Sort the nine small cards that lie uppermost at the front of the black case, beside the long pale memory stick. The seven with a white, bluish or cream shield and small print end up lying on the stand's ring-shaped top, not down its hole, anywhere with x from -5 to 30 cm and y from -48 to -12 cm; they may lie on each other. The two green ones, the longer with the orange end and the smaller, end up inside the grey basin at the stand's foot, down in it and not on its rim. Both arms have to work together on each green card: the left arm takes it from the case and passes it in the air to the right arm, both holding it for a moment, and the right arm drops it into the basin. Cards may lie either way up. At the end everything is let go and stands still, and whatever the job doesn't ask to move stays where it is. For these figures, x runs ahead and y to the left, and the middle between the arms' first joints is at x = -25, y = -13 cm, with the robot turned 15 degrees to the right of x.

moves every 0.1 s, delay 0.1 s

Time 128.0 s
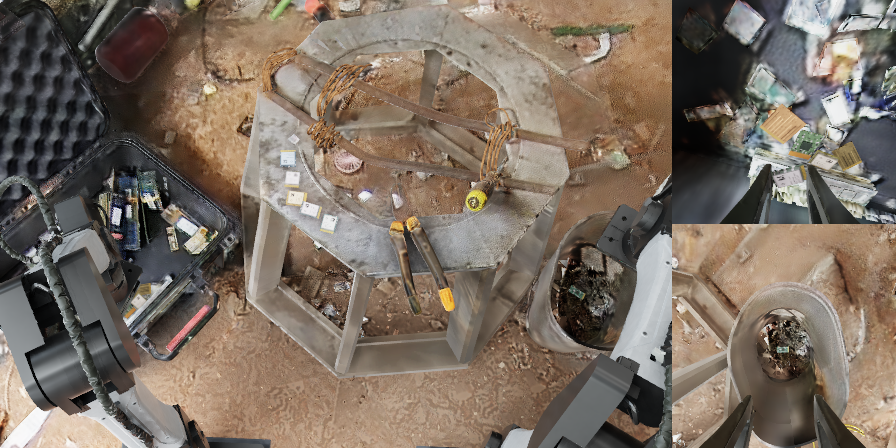C567 R600720331520594529581500442045 L409759328484599498537508593026

L531406496503514499500
L546413490502522498500
L563424485502531497500
L569429485503535497500
L572432486505538497500
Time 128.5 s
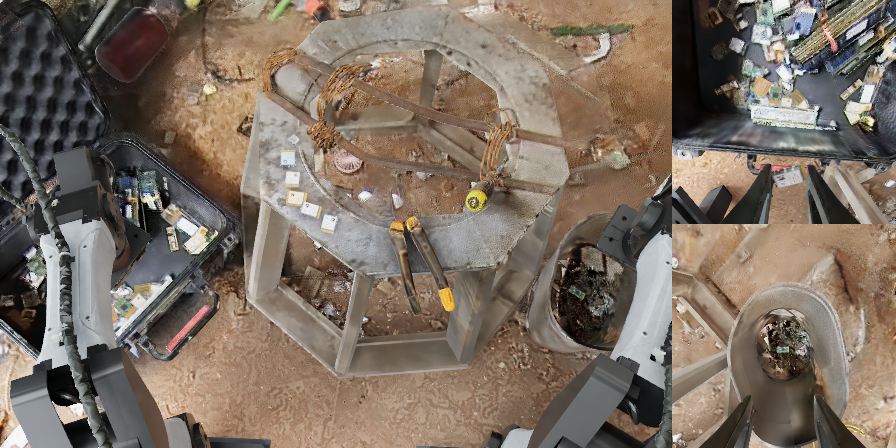C567 R600720331520594529581500442045 L423726331483598511558500582026

L572432487507539497500
L571432487508539497500
L569433488509538497500
L568433488509538497500
L568434487509538497500
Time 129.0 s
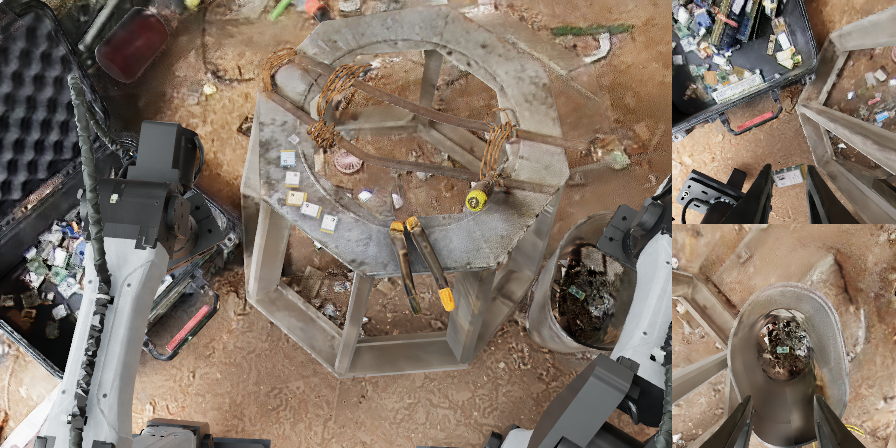C567 R600720331520594529581500442045 L453702330496596526591493540026

L568441487508537497500
L568450487506537498500
L567464487504535499500
L567471487503534499500
L561481487502530499500
